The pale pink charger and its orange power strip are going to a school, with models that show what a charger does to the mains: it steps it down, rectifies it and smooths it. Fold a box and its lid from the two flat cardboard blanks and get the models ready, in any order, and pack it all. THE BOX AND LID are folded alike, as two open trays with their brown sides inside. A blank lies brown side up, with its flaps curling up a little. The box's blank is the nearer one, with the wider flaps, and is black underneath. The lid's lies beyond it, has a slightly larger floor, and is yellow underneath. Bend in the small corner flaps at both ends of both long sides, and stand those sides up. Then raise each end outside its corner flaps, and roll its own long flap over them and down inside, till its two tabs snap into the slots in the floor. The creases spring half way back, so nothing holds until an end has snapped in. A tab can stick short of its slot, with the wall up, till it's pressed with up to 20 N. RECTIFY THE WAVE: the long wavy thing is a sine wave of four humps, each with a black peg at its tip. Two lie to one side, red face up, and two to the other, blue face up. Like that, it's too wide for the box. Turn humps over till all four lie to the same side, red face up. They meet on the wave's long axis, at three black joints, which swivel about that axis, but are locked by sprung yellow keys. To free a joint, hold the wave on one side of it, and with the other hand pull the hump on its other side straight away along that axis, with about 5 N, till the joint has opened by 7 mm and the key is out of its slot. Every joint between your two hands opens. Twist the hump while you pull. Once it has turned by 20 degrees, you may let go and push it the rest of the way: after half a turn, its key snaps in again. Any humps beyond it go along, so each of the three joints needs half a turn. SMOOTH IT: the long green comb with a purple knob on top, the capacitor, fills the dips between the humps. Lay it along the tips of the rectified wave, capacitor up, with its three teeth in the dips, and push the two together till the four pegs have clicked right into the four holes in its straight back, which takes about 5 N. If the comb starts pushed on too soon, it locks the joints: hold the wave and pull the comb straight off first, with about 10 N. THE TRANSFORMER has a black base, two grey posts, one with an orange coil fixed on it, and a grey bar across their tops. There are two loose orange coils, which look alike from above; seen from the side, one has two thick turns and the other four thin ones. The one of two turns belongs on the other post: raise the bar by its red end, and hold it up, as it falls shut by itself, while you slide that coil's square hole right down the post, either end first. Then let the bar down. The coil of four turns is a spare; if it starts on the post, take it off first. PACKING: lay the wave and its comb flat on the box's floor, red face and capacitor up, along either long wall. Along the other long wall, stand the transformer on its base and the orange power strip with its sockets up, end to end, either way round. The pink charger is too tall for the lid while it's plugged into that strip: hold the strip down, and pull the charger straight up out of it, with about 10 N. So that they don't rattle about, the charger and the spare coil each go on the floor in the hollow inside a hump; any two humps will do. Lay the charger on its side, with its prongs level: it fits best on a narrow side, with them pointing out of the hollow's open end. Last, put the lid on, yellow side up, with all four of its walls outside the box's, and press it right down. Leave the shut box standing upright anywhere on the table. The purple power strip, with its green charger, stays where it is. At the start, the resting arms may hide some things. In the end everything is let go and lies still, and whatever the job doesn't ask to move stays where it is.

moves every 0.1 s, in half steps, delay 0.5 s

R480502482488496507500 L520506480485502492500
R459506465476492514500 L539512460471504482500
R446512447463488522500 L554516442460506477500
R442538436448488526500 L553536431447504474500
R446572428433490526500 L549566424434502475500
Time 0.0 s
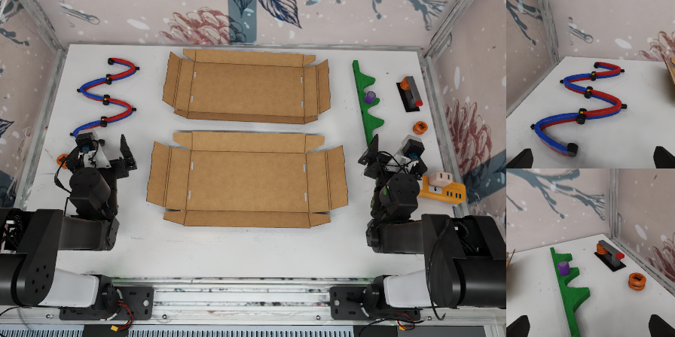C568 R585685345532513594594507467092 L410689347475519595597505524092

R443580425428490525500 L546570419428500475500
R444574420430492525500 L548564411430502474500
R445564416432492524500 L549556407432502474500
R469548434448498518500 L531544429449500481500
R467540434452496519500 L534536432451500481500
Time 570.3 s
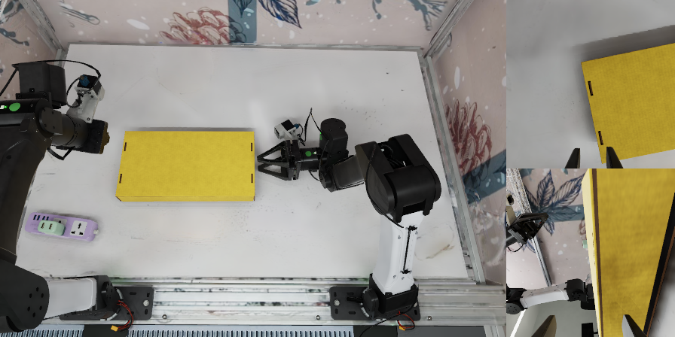C568 R504698335401507491508599493051 L419672339507593537598500481017

R534456529511506499500 L576536501497514503500
R527460525513506499500 L560530501497510503500
R515472512511504499500 L557526504500510502500
R506486500505502497500 L563524506500510502500
R502488500505502497500 L577528507500514502500
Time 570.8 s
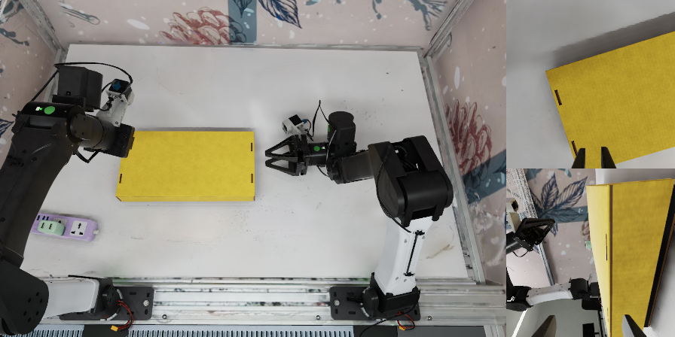C568 R508695338401507493507599493051 L432675339510593536596501471011

R501484502507504498500 L561522505500512502500
R503482505511504499500 L552530507502510500500
R503480505511504499500 L552536507502508500500
R503482505509504498500 L544538507502508500500
R503482505509504498500 L535558501500506502490
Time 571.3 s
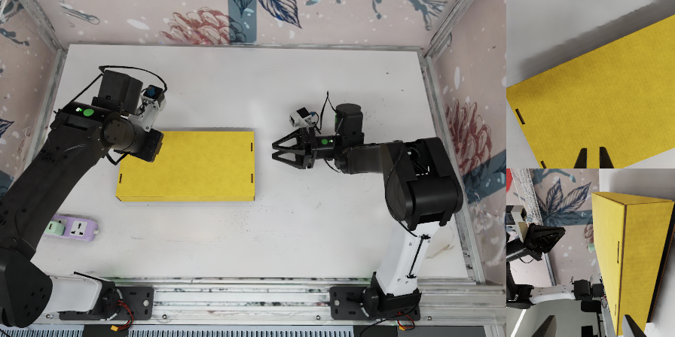C568 R512692341400507494507600494051 L446680338513594533592501460010

R503482505509504498500 L518564501500502502490
R503482505509504498500 L512550503
R503482505509504498500 L510546502
R503484505509504498500 L505542503
R503492505507504498500 L502542500
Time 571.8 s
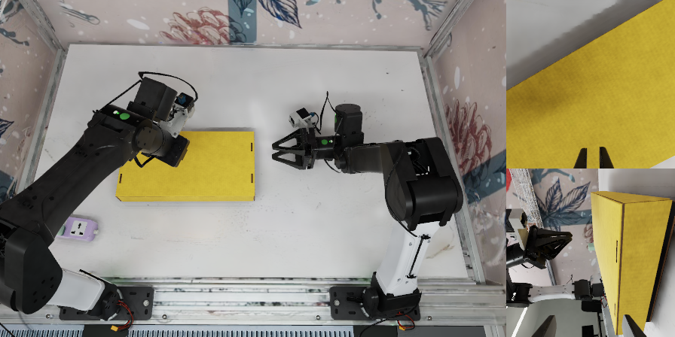C568 R512692341400507494507600494051 L457686339516594530588501452005

R501502504 L502540499
R501506504 L502534500
R501506504 L502530500500500502500
R501506504 L502528499
R501506504 L500530498
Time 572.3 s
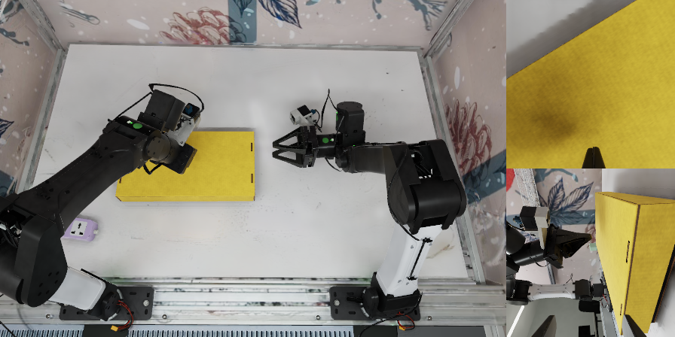C568 R512689341400507494507600498051 L458695338516594529587500451000

R501506504 L501524496
R501506502 L501524494
R501506502 L501526494500500500500
R501504502 L500526492
R501504502 L499526489
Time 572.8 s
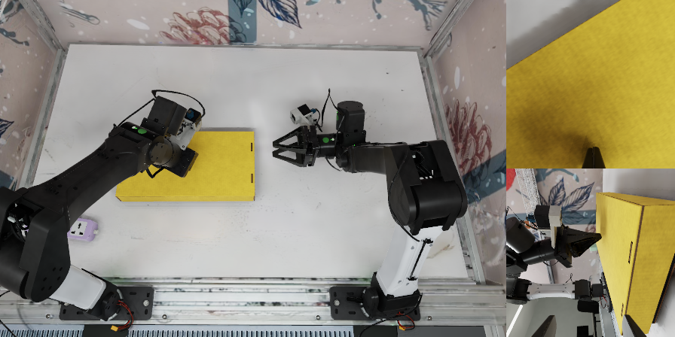C568 R512689341400507494507600498051 L459700338516594530587500451000

R501504502 L495526486495500503500
R501504502 L496526484493500504500
R501504502 L494526484493500504500
R501504502 L494526484493500504500
R501504502 L494526484493500504500
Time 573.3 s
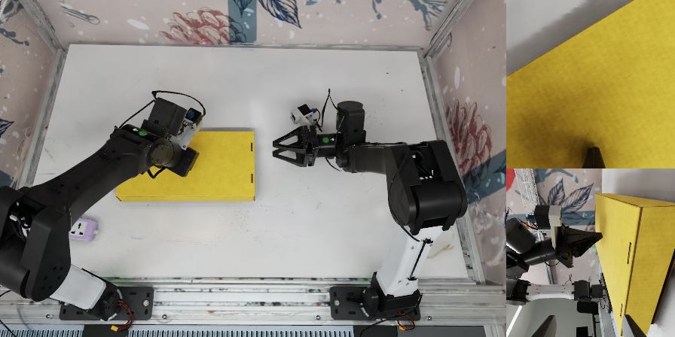C568 R512689341400507495507600499051 L459700340517593532587501451000

R501504502 L494526484493500504500
R501504502 L494526484493500504500
L494526484493500504500
L494526484493500504500
L494526484493500504500
L494526484493500504500
R500500498498500500506 L491496477490500506500
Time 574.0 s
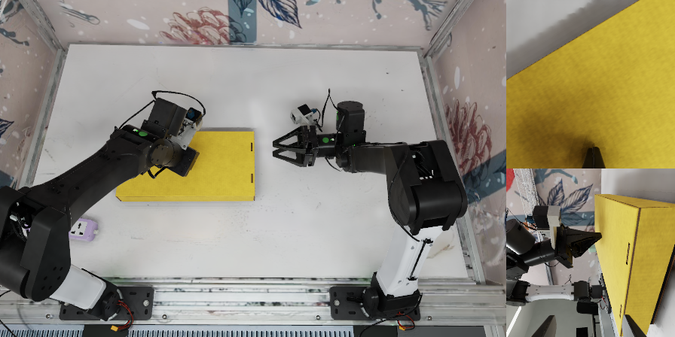C568 R512690341400507495508600498051 L459700340518593533587501451000

R500500498498500500506 L489466472488500505500
L485438469488500507500
L489436477491500504500
R500498500500498500506 L478420490502498500514
R500498500502498500506 L463414492505496497508
L463422492507498498505
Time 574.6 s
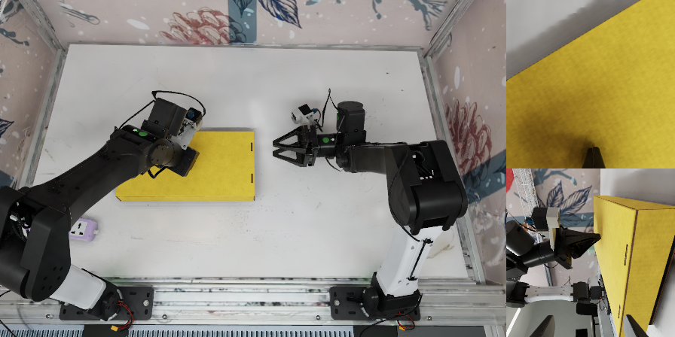C568 R512690342400508496508600498055 L459700339517593532587501451000

R499494504501500502507 L446432494507494496507
R499494504501500502507 L433448487505494497510
R499494504 L424458483505492497506
R500496502 L419460479505492497511
L420462475504494499511
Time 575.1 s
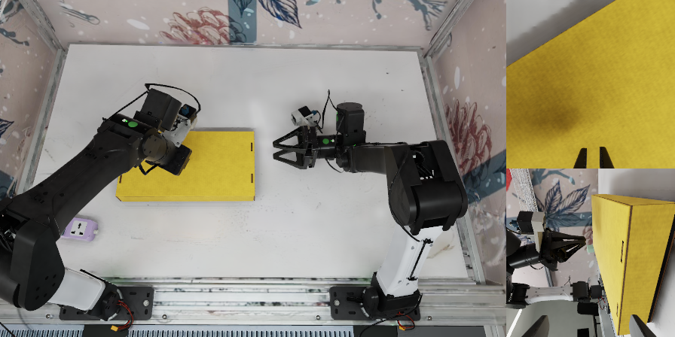C568 R512691341400509496509600497062 L455691336515595527588500452008

L423464478502494499506
L424460481505494497512
L426458481505494497512
L425450485509494496506
L425446487509494496511
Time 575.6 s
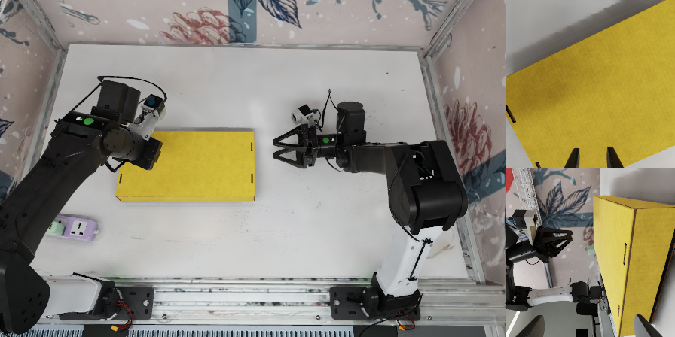C568 R512690341400508496508600498069 L441682336514594532592500460024

L426442489511494497511
L432444491511494499506
L457456491511500499500
L465462493509500498511
L469464494509498498511
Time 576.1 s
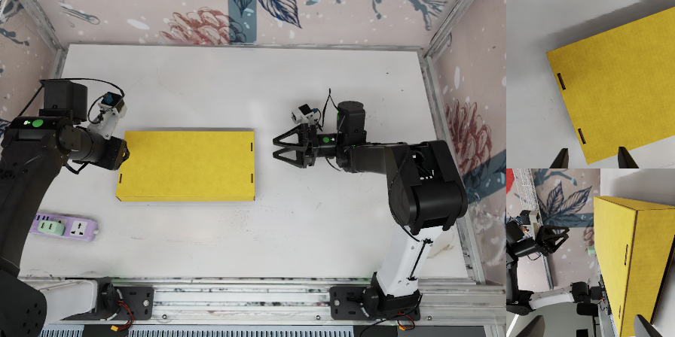C568 R512690342400508496508600498069 L424678333512593534595499469040

L466462497509496498506
L469464498508496500500
L477468500508498500500
L484474500506500500500
L485478500
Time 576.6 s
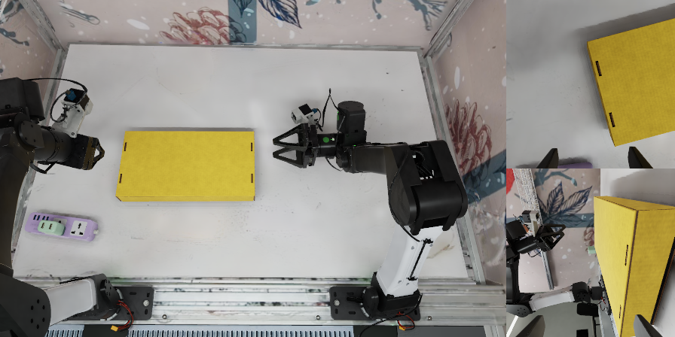C568 R512690342400508496508600498069 L411673332510592537597499476056

L485480502504500499500
L485482502
L489484503
L491484502504500501500
L491482502
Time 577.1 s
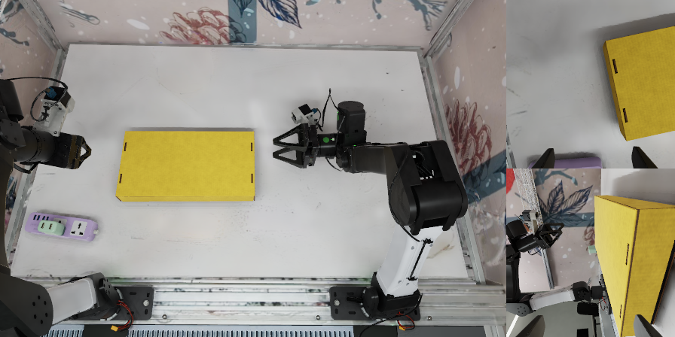C568 R512689342400508496508600498069 L405670331508592539598499481059

L493482502
L493482502
L497484503
L497484503
L497484503
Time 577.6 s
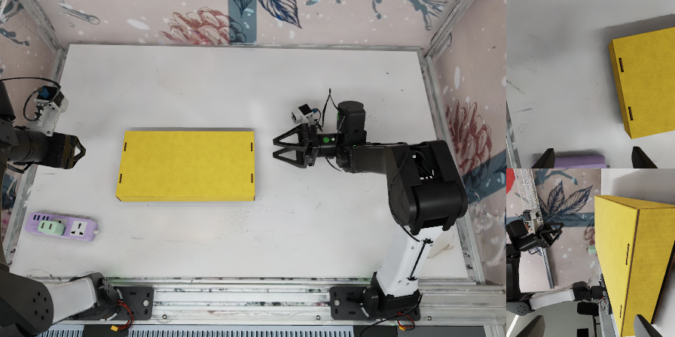C568 R512689342400507496508600498069 L403670331508592539598499482059

L497484503
L497484503
L499484504
L499486504
L502492500
L502494500
L502494500
L502494500
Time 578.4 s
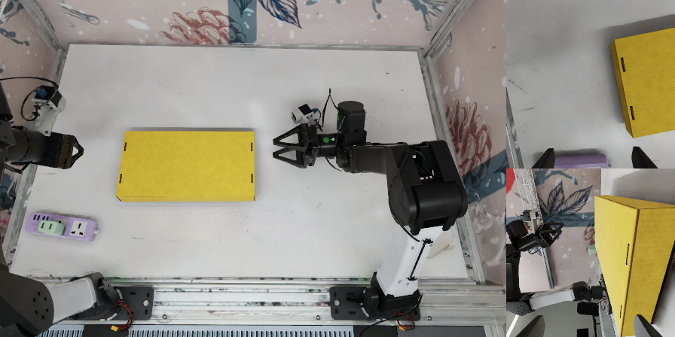C568 R512689342400507496508600498069 L402669331507592540598500482059

L502494500
L502494500
L500496500
L500496500
hold
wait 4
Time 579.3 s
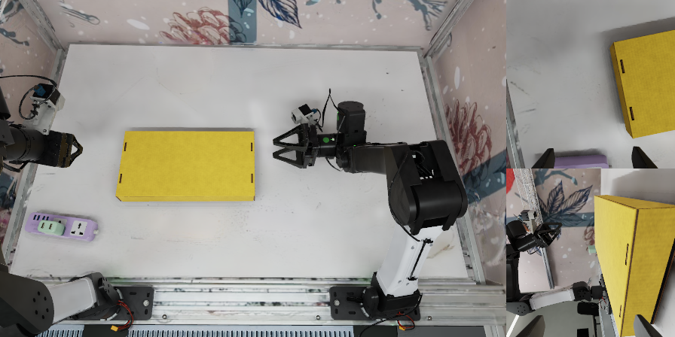C568 R512690342400507496508600498069 L402668331508591540598500481059

hold
hold
hold
hold
hold
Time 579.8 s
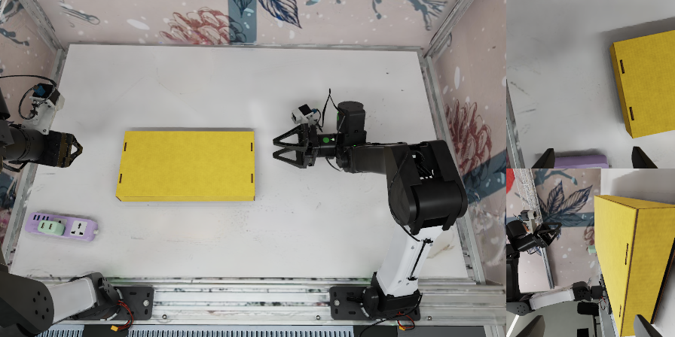C568 R512690342400508496508600498069 L402668331508591540598500481059

hold
hold
hold
hold
hold
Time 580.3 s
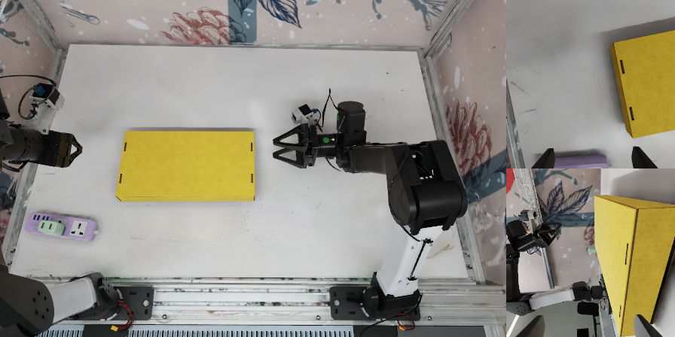C568 R512690342400508496508600498069 L402668331508591540598500481059

done
